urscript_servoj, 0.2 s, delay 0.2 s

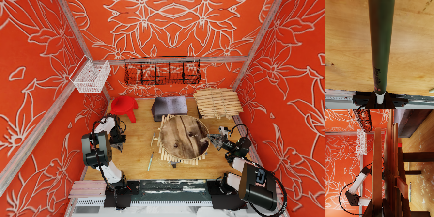R joints -22 65 7 58 -80 90, 242 -222 184, 53 85 1, 0 1 -100, 9. L joints 10 97 65 -75 0 0, 219 343 76, -28 -6 -96, 17 -98 1, 9. Camera -159 35 909, 66 2 -75, 0 -100 -3
servoj([-0.3799, 1.1313, 0.1259, 1.0153, -1.3923, 1.5755]) # right
rq_move(229) # right
servoj([0.1720, 1.6873, 1.1392, -1.3096, -0.0015, 0.0047]) # left
rq_move(230) # left

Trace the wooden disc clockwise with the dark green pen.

servoj([-0.3801, 1.1951, 0.1054, 1.0891, -1.3926, 1.5353]) # right
rq_move(255) # right
servoj([0.0320, 1.3879, 0.9976, -1.1757, 0.0368, -0.0120]) # left
rq_move(255) # left
